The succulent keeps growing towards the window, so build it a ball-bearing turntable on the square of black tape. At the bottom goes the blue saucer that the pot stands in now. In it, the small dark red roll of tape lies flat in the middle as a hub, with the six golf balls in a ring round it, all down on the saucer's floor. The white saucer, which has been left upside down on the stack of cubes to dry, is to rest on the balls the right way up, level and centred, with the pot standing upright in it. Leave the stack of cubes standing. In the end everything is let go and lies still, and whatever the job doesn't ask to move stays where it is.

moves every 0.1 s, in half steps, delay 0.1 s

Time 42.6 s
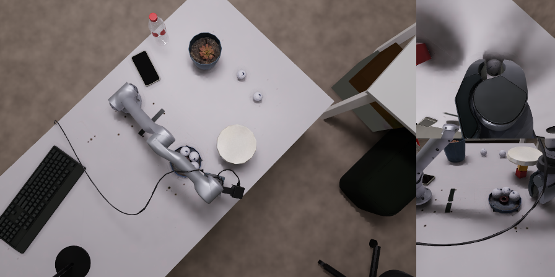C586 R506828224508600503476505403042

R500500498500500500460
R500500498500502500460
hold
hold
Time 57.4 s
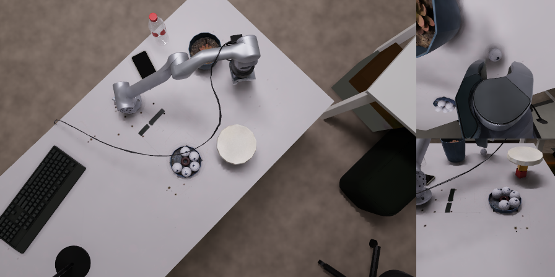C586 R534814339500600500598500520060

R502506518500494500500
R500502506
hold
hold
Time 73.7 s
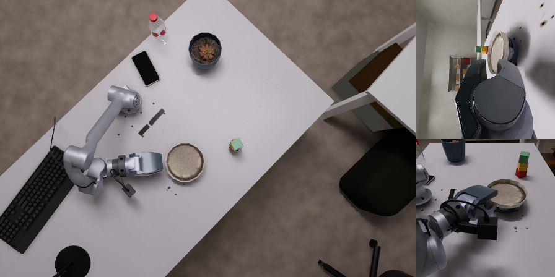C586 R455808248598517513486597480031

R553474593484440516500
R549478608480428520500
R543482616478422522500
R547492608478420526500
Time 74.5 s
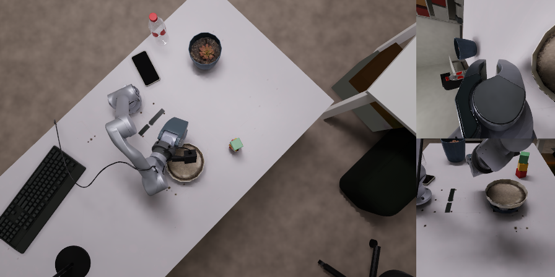C586 R475805287530559575494580440031

R585502597458434516500
R581490603458444506500
R577484607462452498500
R565478613466458492500
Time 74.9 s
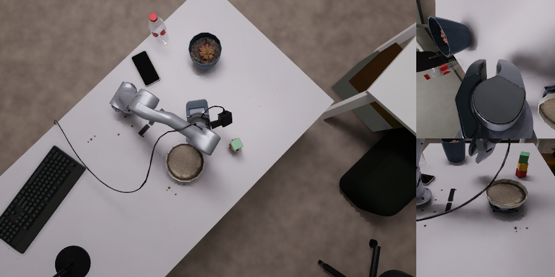C586 R492805306492581558515559420031

R557474617470464488500
R547468618474468484500
R539466620478472482500
R525468606484478484500
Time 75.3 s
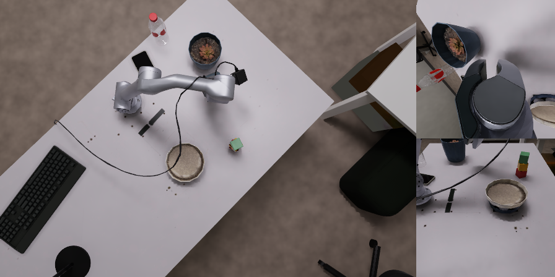C586 R503799329488592536539538416031

R515472590490482486500
R509480560494488490500
R506486540496492492500
R502494518
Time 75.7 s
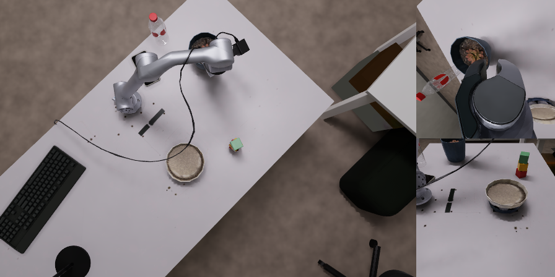C586 R506795345492596528551528419031

R500496508
hold
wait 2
R502518506
R502538514
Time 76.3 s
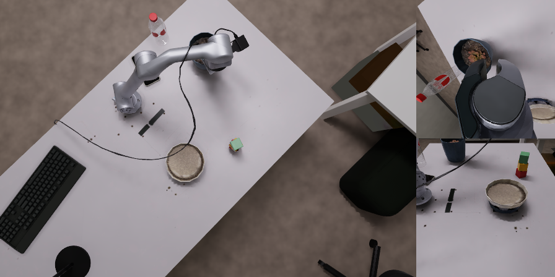C586 R506795347494596528552527419031

R496544516
R494540512
R496534506
R498532502
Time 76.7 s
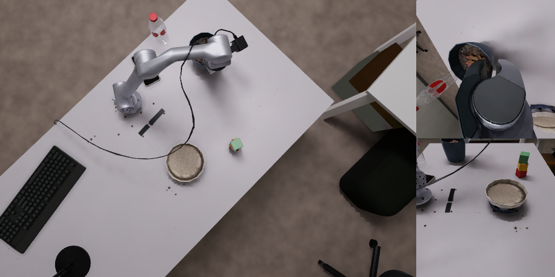C586 R506803349494596528552527419031

R500528500
R500524502
R500512502500500502469
R498504500500500502469
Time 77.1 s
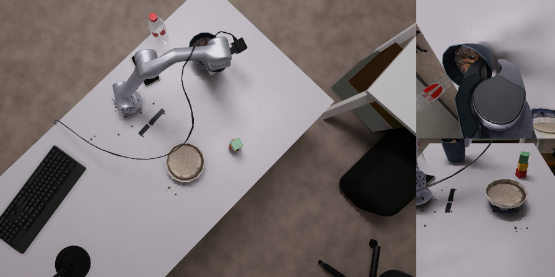C586 R506808350493596528552527419017

R500502500500500500483
R500500500500500500486
R500500500500500500486
R500500500500500500486
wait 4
R500478500
R500456500
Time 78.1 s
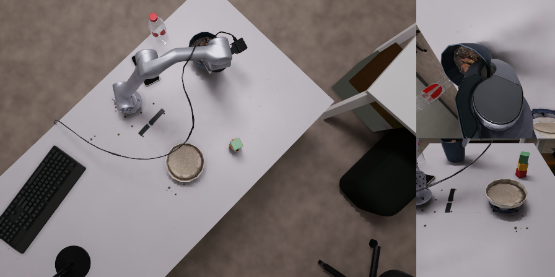C586 R506807350493596528552527419015

R508438484502506498490
R514432468502510498490
R525450434500520496490
R529474410500528496490
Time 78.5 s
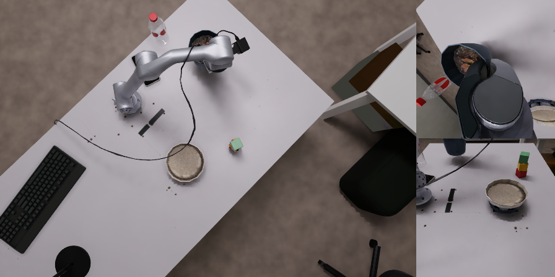C586 R507796345494596528547528416015

R523482382500534498490
R519480368500538498490
R505480362502540498490
R491480364502540496490
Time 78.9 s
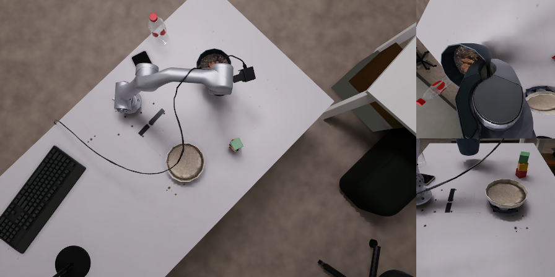C586 R511792321502596529526527407015

R475482366500542498490
R465484366500542498490
R457488368500542500490
R453490370500542500490
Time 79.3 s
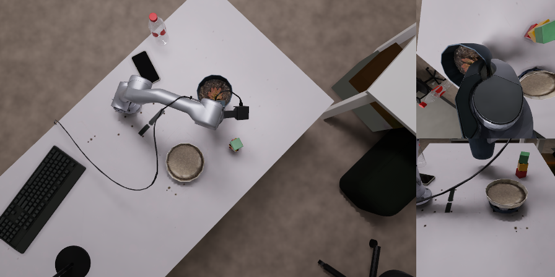C586 R506789294512596527499527404015

R449492371500542500490
R445492373500542500490
R439494375500542500490
R435498377500542500490
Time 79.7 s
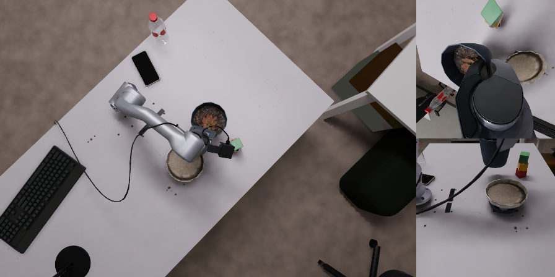C586 R495788268518596522471527408015

R421500387502542500490
R407500397502542500490
R403500413500540500490
R403502425500536502490
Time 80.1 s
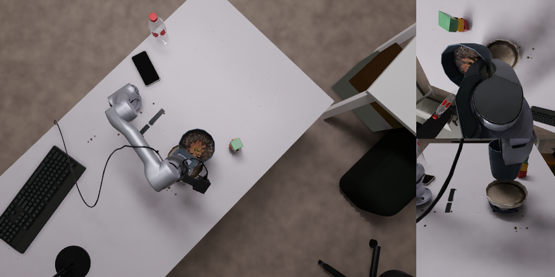C586 R479788246524596517445527421015

R427508447500526500490
R448514463502520500490
R474526486502510500490
R492538494
